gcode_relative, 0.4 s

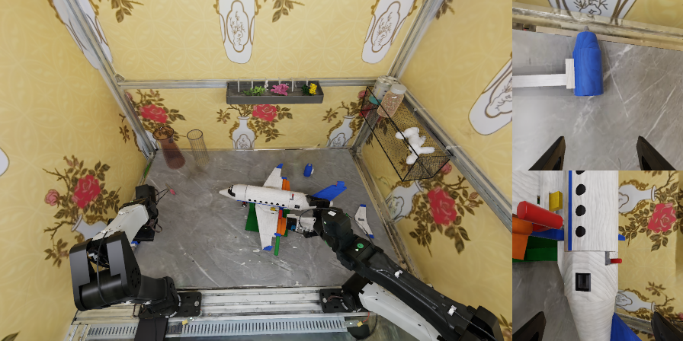R 264 -174 179, 86 27 -44, 48 -10 87, 92. L 239 447 76, 8 46 -88, 99 9 13, 62. Camera -109 17 849, 64 -1 -77, -2 -100 0

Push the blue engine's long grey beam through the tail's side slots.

T1 G91 G1 X0.0 Y0.0 Z0.0 A0.0 B0.0 C0.0 S92.7
T2 G91 G1 X0.2 Y0.0 Z0.5 A-0.1 B0.1 C0.2 S62.4
